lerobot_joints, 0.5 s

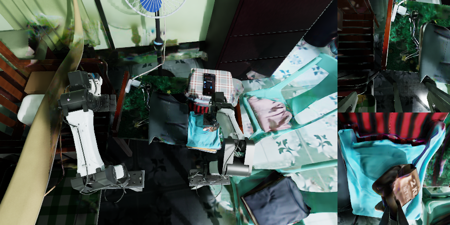R joints -6 82 54 -52 0 0, 267 -247 676, 17 -2 -99, -10 -99 0, 11. L joints 14 76 97 -84 7 11, 274 264 904, 47 -2 -88, 0 -100 2, 95. Camera -120 2 1573, 46 -2 -89, -3 -100 1
{"right_j1.pos": -5.6, "right_j2.pos": 82.0, "right_j3.pos": 53.6, "right_j4.pos": -52.0, "right_j5.pos": 0.5, "right_j6.pos": 0.1, "right_grip.pos": 11, "left_j1.pos": 13.6, "left_j2.pos": 76.3, "left_j3.pos": 97.2, "left_j4.pos": -83.6, "left_j5.pos": 7.5, "left_j6.pos": 11.0, "left_grip.pos": 100}

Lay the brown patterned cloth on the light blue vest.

{"right_j1.pos": 0.6, "right_j2.pos": 84.1, "right_j3.pos": 47.8, "right_j4.pos": -42.3, "right_j5.pos": 1.8, "right_j6.pos": 8.7, "right_grip.pos": 0, "left_j1.pos": 13.6, "left_j2.pos": 76.3, "left_j3.pos": 97.2, "left_j4.pos": -83.6, "left_j5.pos": 7.5, "left_j6.pos": 11.0, "left_grip.pos": 100}
